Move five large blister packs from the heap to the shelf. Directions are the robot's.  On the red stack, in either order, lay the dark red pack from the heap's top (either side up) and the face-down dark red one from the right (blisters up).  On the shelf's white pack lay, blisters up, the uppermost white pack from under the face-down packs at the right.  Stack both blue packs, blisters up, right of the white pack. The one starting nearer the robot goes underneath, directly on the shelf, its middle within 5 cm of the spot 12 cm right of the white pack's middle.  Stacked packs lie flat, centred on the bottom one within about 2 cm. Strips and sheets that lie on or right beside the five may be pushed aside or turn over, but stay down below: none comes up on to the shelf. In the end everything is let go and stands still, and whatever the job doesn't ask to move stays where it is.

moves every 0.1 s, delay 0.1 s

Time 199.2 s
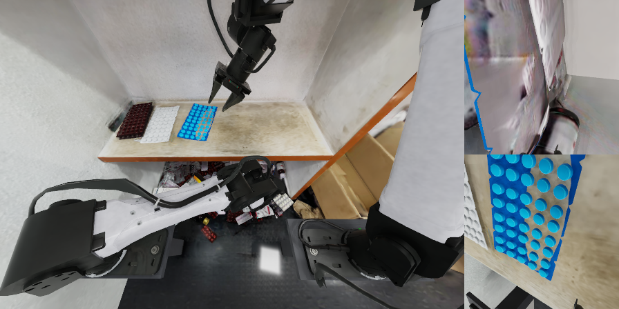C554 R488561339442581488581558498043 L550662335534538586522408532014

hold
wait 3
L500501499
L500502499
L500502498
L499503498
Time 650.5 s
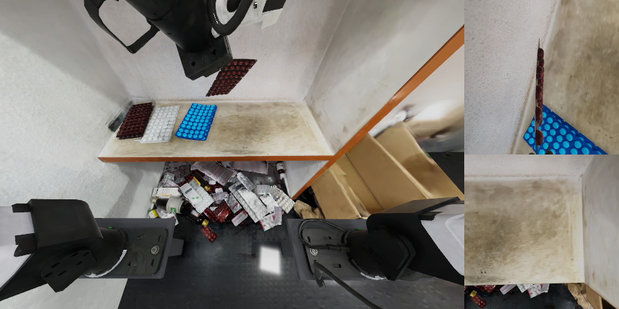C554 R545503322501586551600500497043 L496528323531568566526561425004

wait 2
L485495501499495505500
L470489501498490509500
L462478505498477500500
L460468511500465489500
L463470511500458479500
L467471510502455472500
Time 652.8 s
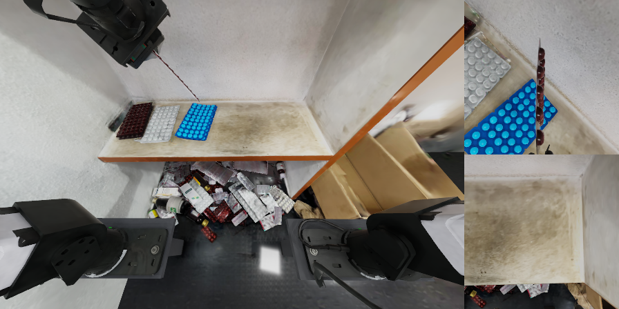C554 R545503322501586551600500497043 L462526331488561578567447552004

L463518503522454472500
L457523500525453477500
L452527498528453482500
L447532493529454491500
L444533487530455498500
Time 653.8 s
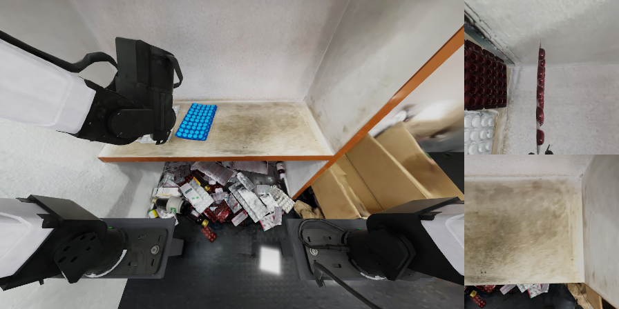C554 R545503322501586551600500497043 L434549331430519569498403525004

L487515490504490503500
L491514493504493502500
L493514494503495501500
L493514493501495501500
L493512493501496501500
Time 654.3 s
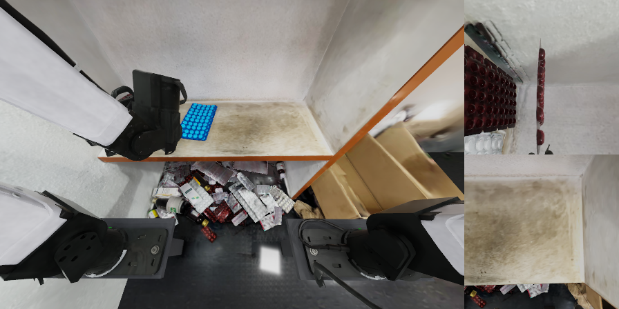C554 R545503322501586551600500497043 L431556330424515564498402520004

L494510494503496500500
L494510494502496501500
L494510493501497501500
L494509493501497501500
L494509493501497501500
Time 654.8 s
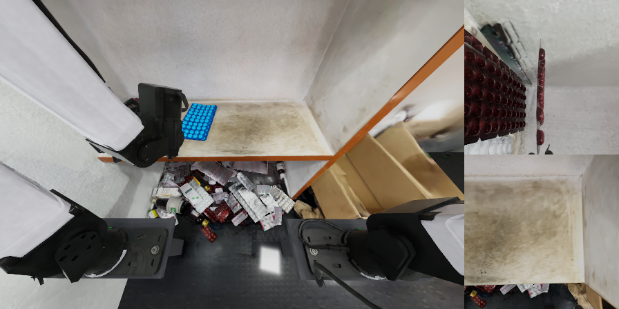C554 R545503322501586551600500497043 L430561329424514563496402517004

L495509494501497501500
L495510493501497501500
L494510493501497500500
L495506493
L496502494
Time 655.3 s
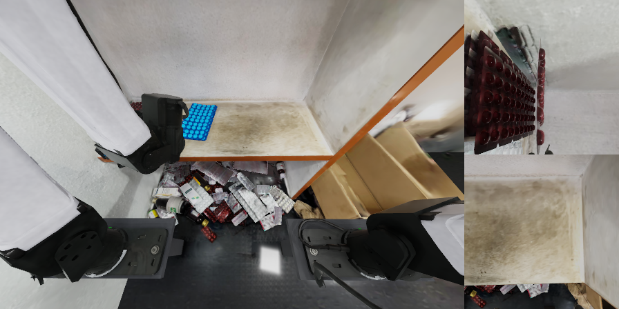C554 R545503322501586551600500497043 L429565329423514563495401516004

L497500495
L497500495
L497500495
L497500495
L497499496
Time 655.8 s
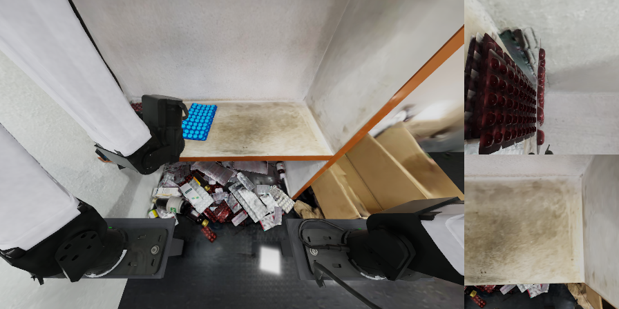C554 R545503322501586551600500497043 L429566328423514562495401516004

L498499497
L498498498
L499499498
hold
hold
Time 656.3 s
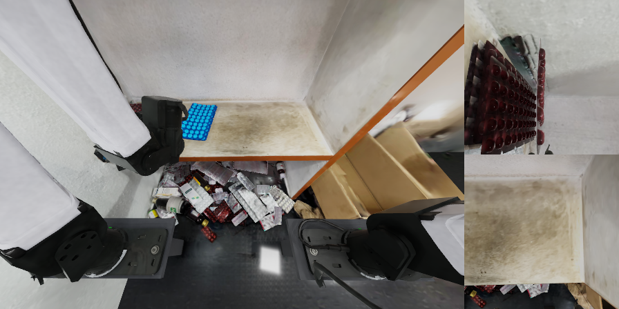C554 R545503322501586551600500497043 L428565327422513561495401515004

hold
hold
L501500501498500501500
L502500502497500503500
L503499504496499503500
L504498505495499504500
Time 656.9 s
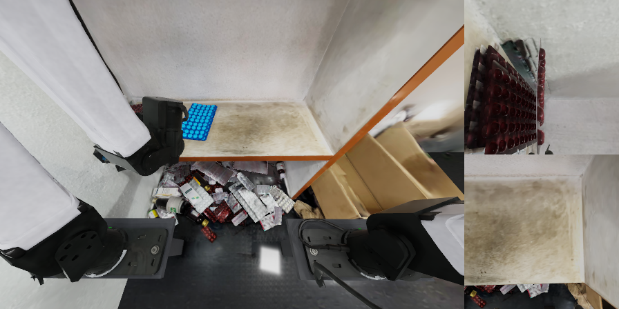C554 R545503322501586551600500497043 L428566327421514560497402518004

L505496507497499504500
L506494507497500503500
L506495506497501502500
L506495506
L506496506
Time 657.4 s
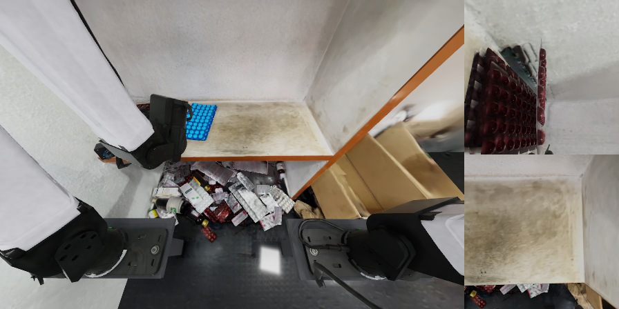C554 R545503322501586551600500497043 L428566327419513557501403523004

L506496506
L506496506
L505497505
L504498504
L503498504
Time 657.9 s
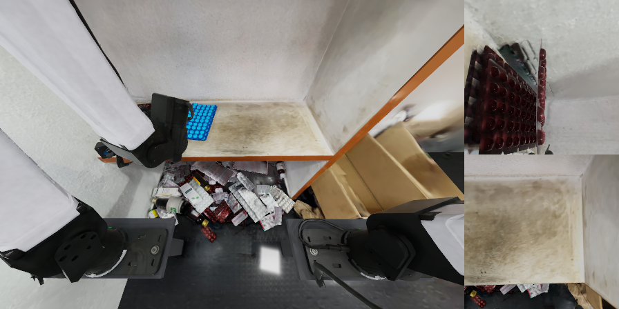C554 R545503322501586551600500497043 L429566328419513557501403524004

L502498503
L501499502
hold
hold
hold
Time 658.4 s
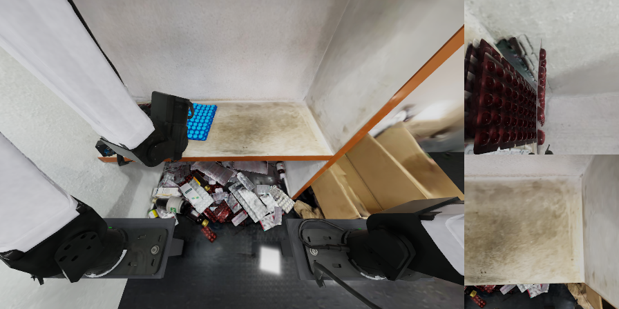C554 R545503322501586551600500497043 L429565328420513558501403524004

L500500500501500500532
L500500500500500500532
L500501499500500500517
hold
hold
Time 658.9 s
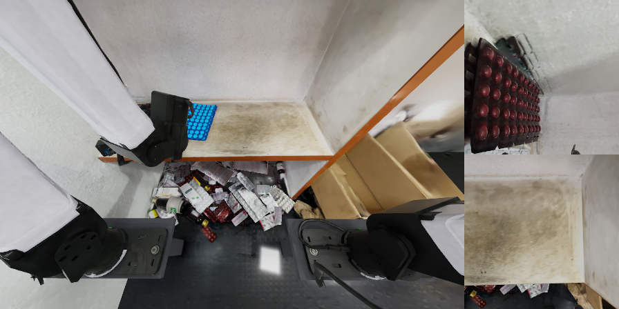C554 R545503322501586551600500497043 L429565329420513559501403524035

hold
L499503500494502500500
L499505501489504499500
L500504503487505497500
L501503507487506495500
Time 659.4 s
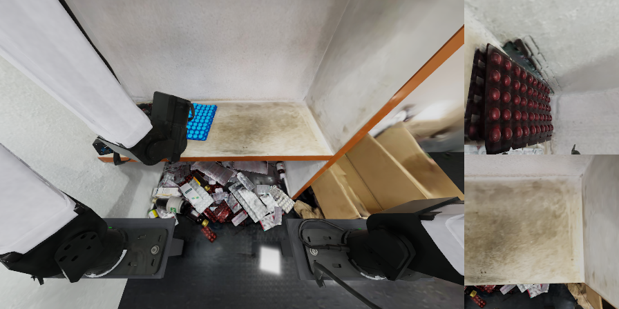C554 R545503322501586551600500497043 L429567328421518559504406535035

L500504508488505493500
L500505507487505493500
L500505507488505491500
L500504507488505489500
L500502507489504487500
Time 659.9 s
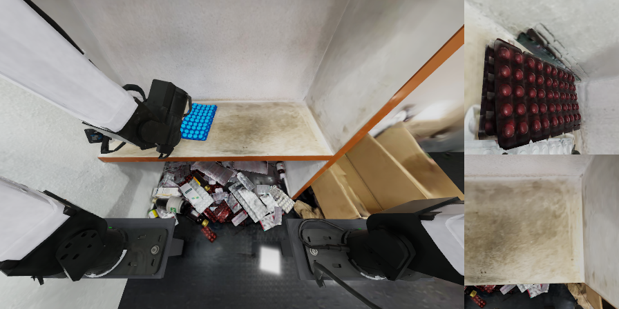C554 R545503322501586551600500497043 L430569328427536558502416555035

L500501508489504485500
L501501508490504483500
L501501508490504483500
L502501507494503487500
L503501507498502492500
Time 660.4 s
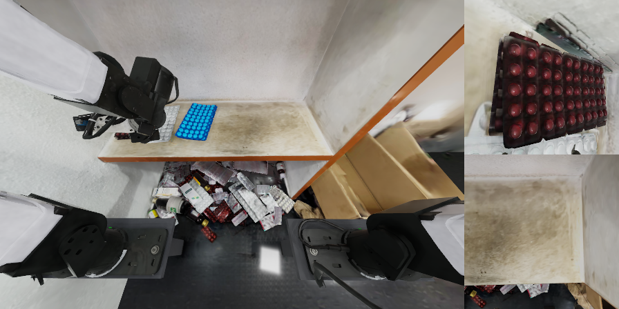C554 R545503322501586551600500497043 L429570329437558552491428569035

L506501501498503496500
L507500496497504497500
L509496495496506498500
L512493495495509499500
L513489495493513500500
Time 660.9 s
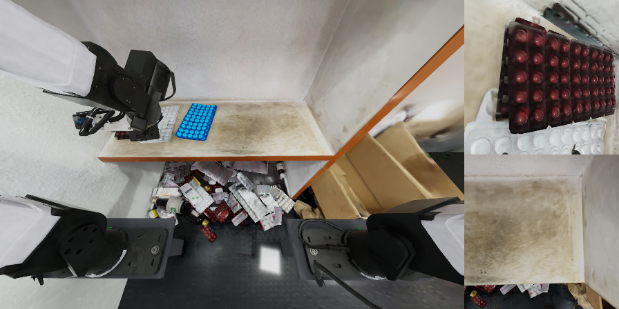C554 R545503322501586551600500497043 L431570328443563552491432573035

L512484495491516500500
L512481497491518501500
L513479500491520501500
L510486502494514500500
L507492504496509500500
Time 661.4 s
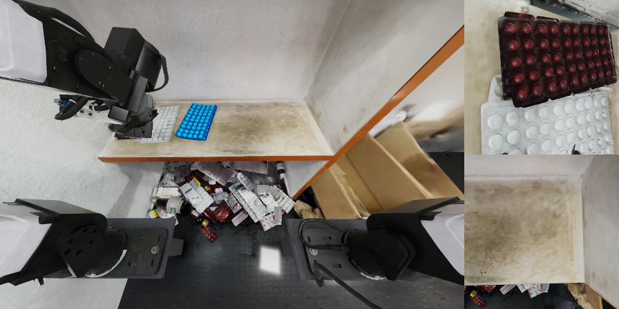C554 R545503322501586551600500497043 L435564325452569554506441581035

L504498503498505500500
L502498503
L501498503
L500498502
L500498502
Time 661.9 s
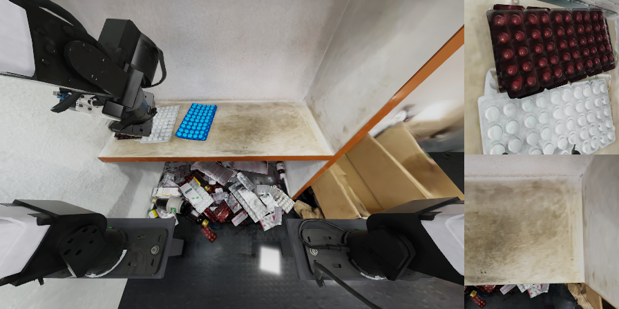C554 R545503322501586551600500497043 L437563325456571555511444582035

L500498502
L499498502
L499498502
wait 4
L499504490496499503493
L497507480491499506493
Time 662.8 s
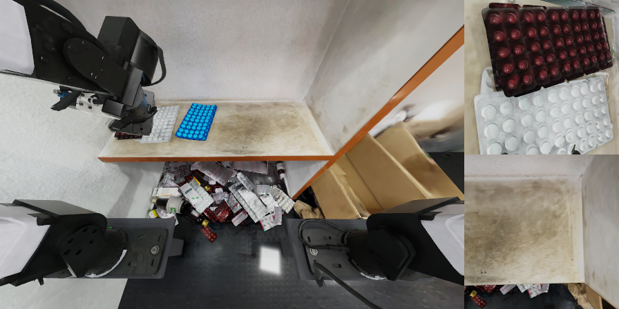C554 R545503322501586551600500497043 L437563325456571555511444582034

L495510470487499509500
L495510467486499511500
L494510466486499512500
L493511466486500513500
L493512468487501513500
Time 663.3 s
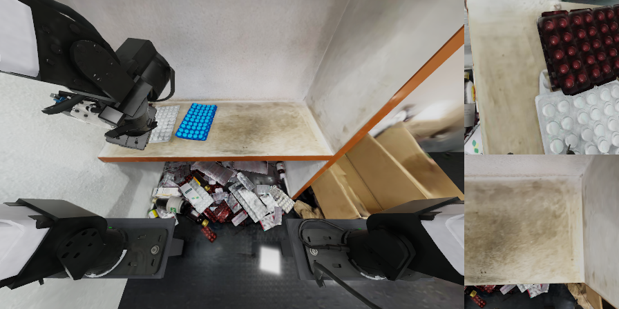C554 R545503322501586551600500497043 L437567314450576541519463591029

L493515467486501513500
L492517466485502513500
L492519465485502513500
L493521467485503511500
L494523467485503510500
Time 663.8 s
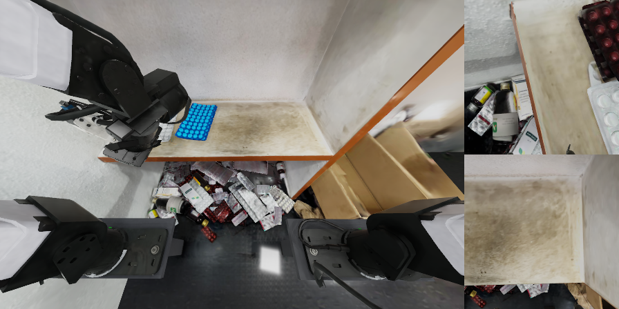C554 R545503322501586551600500497043 L437571303442576530527483595029

L496525469486503509500
L499526471486503507500
L501527474487503505500
L503528476489502503500
L505532476490502501500
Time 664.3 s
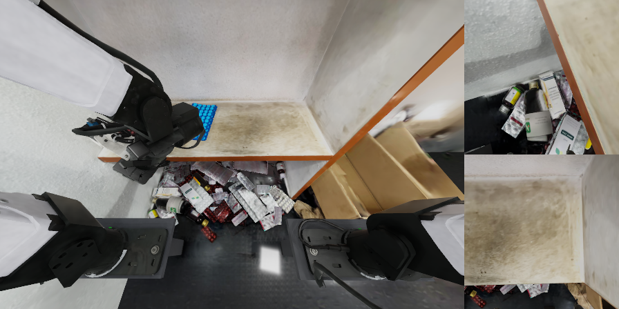C554 R545503322501586551600500497043 L439580296439576522535501594029

L506534475490502500500
L508538474489502499500
L510542474488502498500
L513547472488503497500
L514550470488503496500
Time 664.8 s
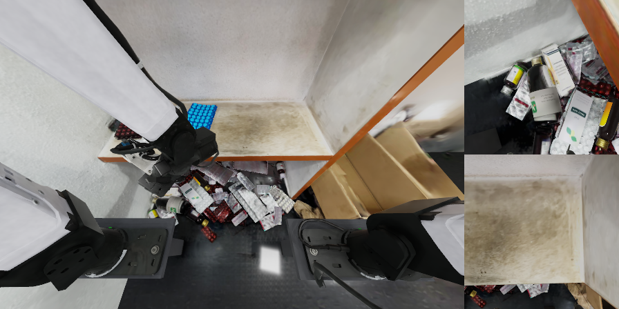C554 R545503322501586551600500497043 L447594293444581520541506591029

L516552469487503495500
L516552469487503494500
L521551475489504493500
L526551482491504492500
L529550488493507493500
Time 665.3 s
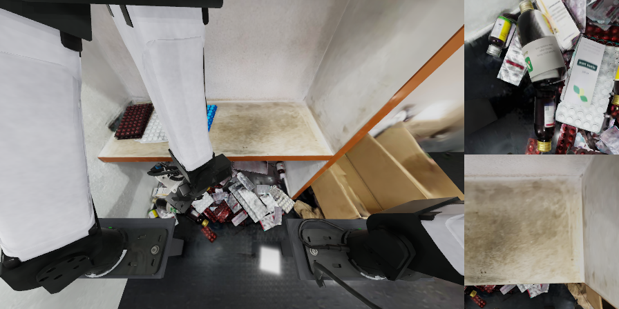C554 R545503322501586551600500497043 L459616288456589516551509586029

L529549491494510494500
L530546494496516496500
L530545496497520498500
L529542496499523500500
L528541497501525501500
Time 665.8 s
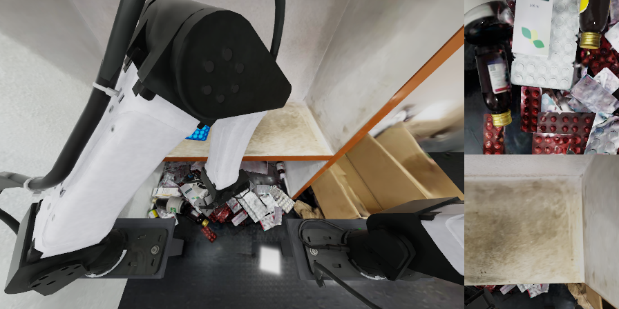C554 R545503322501586551600500497043 L478636291473593523567501575029

L519536496502522504500
L510533496504518506500
L497520496503511507500
L487510495502506507500
L482504496501503506500
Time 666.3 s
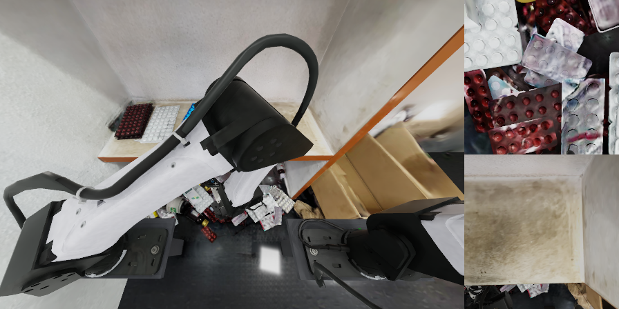C554 R545503322501586551600500497043 L491649291482593532582496557029

L482503495500502506500
L481504494500501506500
L481504494500500506500
L484503495500500505500
L490501496500500503500
